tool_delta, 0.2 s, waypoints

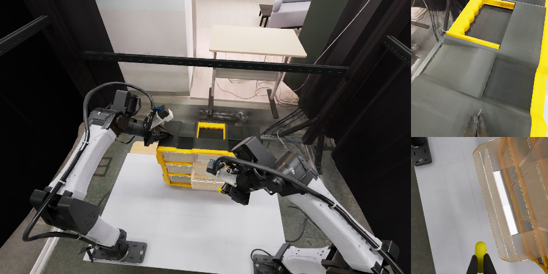R 73 555 239, -49 86 15, 32 1 95, 4. L -122 532 444, 79 57 23, 27 1 -96, 0. Camera 859, 2 77 63, 100 -2 0

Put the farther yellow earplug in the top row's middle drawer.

R533526488505508489496 L491495505500496498500
